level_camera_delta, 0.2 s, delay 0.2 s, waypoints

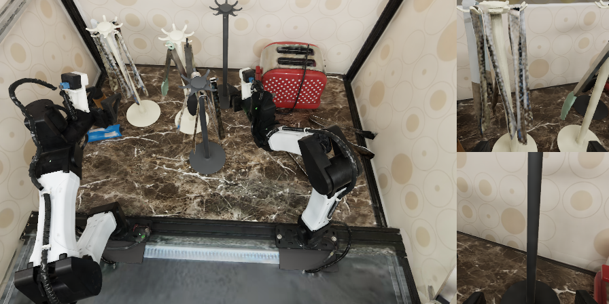R 48 648 621, -35 6 93, 93 -2 36, 68. L -332 540 472, 29 14 95, 96 -1 -29, 73. Camera 862, 2 88 48, 100 -2 0

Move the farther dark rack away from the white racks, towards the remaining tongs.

R490504525503496504501 L500501500499500500499
